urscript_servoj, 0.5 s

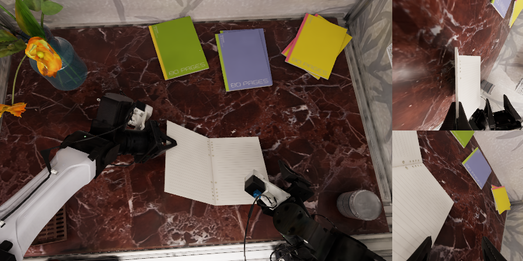R joints 51 41 21 -25 34 -21, 216 -192 128, 82 11 -57, 51 -60 62, 62. L joints -23 99 60 -21 40 -54, 311 50 101, 9 -75 -66, 30 -61 73, 2. Camera 154 8 758, 27 -3 -96, -6 -100 2
servoj([0.8846, 0.7091, 0.3737, -0.4293, 0.6011, -0.3643]) # right
rq_move(88) # right
servoj([-0.3971, 1.7319, 1.0413, -0.3648, 0.7033, -0.9444]) # left
rq_move(250) # left

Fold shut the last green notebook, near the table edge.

servoj([1.1965, 1.2625, 0.2646, 0.3730, 0.9618, -1.0139]) # right
rq_move(111) # right
servoj([-0.2128, 1.8468, 1.2107, -0.4552, 0.6817, -0.8470]) # left
rq_move(255) # left
